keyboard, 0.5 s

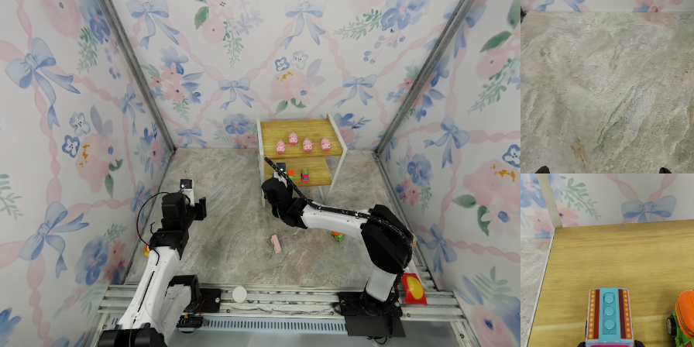R 62 679 521, -1 33 94, 100 3 0, 28. L -246 689 434, 2 50 87, 100 0 -2, 63. Camera 869, 0 78 63, 100 1 0

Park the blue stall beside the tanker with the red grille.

R> f1 x4
